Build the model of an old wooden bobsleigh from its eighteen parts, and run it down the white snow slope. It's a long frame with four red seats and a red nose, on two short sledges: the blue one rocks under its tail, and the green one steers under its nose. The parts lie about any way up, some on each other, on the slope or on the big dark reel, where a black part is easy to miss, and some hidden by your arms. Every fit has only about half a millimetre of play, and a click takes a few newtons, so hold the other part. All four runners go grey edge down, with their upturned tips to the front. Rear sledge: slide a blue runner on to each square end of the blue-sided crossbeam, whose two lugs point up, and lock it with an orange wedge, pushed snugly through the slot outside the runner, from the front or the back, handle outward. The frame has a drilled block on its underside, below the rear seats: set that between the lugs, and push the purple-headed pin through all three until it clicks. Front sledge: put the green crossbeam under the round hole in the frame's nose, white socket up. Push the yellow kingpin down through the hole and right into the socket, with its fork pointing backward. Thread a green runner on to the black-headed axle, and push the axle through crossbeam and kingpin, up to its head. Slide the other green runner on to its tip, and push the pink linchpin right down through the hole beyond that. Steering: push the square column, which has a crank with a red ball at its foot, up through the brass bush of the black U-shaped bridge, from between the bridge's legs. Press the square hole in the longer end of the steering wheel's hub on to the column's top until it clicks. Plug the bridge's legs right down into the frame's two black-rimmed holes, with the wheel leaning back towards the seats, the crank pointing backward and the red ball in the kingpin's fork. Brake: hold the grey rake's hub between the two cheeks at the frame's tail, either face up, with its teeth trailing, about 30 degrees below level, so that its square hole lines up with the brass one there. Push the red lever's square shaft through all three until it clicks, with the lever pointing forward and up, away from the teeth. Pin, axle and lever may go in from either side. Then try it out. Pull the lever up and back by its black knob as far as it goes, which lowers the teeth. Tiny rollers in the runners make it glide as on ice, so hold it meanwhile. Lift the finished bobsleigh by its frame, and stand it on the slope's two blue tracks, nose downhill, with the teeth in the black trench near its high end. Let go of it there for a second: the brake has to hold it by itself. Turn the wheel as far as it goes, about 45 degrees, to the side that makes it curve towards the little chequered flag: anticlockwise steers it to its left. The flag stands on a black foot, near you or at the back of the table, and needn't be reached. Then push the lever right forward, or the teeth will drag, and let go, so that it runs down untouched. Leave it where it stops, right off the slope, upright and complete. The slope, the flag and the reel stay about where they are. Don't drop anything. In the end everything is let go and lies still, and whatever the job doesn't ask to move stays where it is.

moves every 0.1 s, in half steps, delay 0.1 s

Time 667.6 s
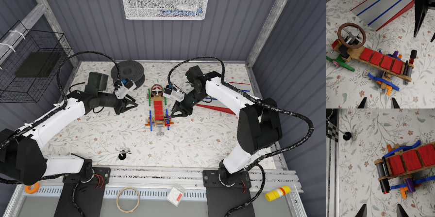C556 R507671358435575488517530594035 L468662368576558530543490410028

R497518522496540460500 L420450550497450512500
R497516530500544462500 L416456542495450512500
R498516534504548464500 L414460538495450512500
R496512540509550468500 L410462536495448512500
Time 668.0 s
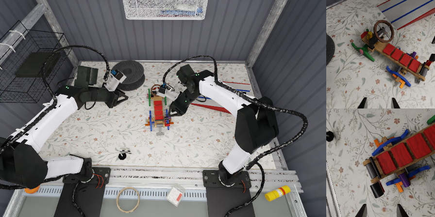C556 R505673360448585495537528589035 L457657373565563543562489422028

R492508544513552471500 L409462530495448512500
R492502548517554475500 L409462526495448512500
R490498550521554479500 L407460522496450510500
R488494551523556483500 L407464516496450510500
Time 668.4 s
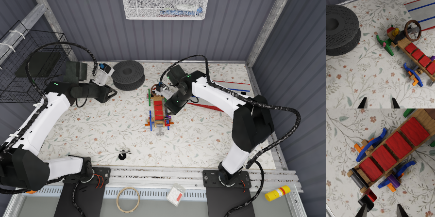C556 R503676365464593509561516577035 L442652377548569555581489443028

R484492553527556487500 L406466510496450510500
R482488551530556491500 L408466504496450510500
R480484551532556495500 L408468500496450510500
R478482551532556501500 L406470496499450512500
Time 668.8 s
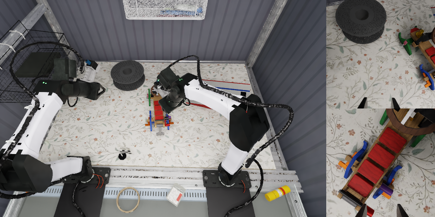C556 R501676369476594525579504562035 L429649377532573561593490464028

R476480551534556504500 L408474492499450512500
R474482549536556508500 L409480488499450512500
R472484545539554510500 L411484484501452512500
R472492543539552514500 L413494482501452512500
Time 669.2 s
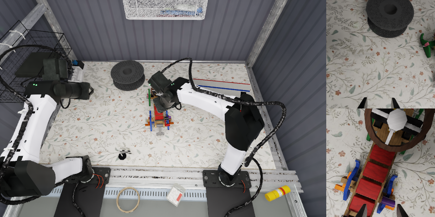C556 R496676373484590540591498542035 L417648375514575564599493486028

R476502539539550514500 L417504480500454510500
R489504533531540511500 L439510485498466508500
R493512526527536511500 L447518486496470508500
R493514524527532511500 L451518488496472508500
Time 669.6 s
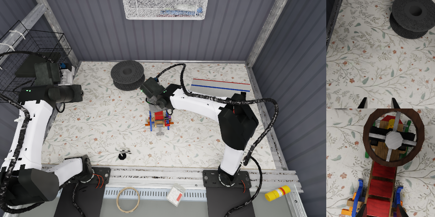C556 R492677376488583554597499523035 L408648371500576566600496504028

R495510520524526509500 L458514492498476508500
R495516518520520507500 L462506496500480508500
R499514518518516505500 L470500499502486506500
R501516518516512503500 L472500501502488506500
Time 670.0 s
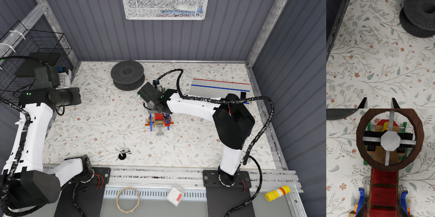C556 R491680378491579561599501513035 L404651369494577564599497512028

R501518514514510503500 L476500503502488506500
R501512512512508501500 L478498505502490506500
R501510512512508501500 L480496507502492506500
R503510512512506499500 L482494507502492506500
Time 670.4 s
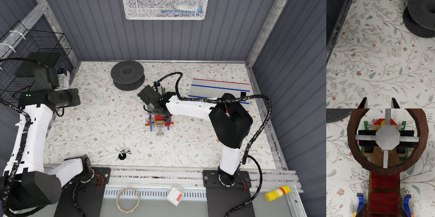C556 R490684379492578562599503510035 L403652368493577563599497515028

R507512512510506500500 L482494509502492506500
R508512510510506498500 L482494509502492508500
R508506510510506498500 L486494509502494506500
R508502510510506498500 L490494508502496504500
